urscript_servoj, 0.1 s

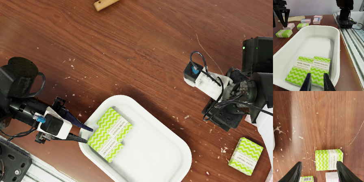R joints 25 114 90 -59 -9 -60, 354 -103 81, 2 20 -98, 100 -7 0, 60. L joints -12 64 6 11 66 49, 146 118 78, 8 -95 -31, -100 -7 -6, 20. Camera 161 -7 774, 18 10 -98, 49 -87 0
servoj([0.4353, 1.9972, 1.5750, -1.0254, -0.1655, -1.0503]) # right
rq_move(100) # right
servoj([-0.2046, 1.1199, 0.1043, 0.1856, 1.1527, 0.8610]) # left
rq_move(203) # left

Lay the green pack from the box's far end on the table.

servoj([0.5377, 1.9145, 1.5101, -0.9792, -0.1719, -0.8734]) # right
rq_move(117) # right
servoj([-0.2073, 1.1236, 0.0928, 0.1532, 1.0958, 0.8641]) # left
rq_move(202) # left
